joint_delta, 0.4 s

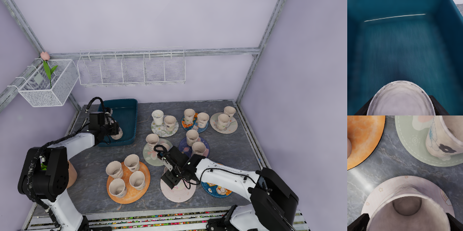R joints 48 84 50 -31 0 0, 223 -58 70, 28 31 -91, 74 -67 0, 87. L joints -5 108 67 0 0 0, 508 264 92, 75 -6 -66, -8 -100 0, 58. Camera -63 -49 818, 65 -4 -76, -6 -100 0

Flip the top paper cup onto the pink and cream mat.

R468468611396403533499 L500450573350503496489
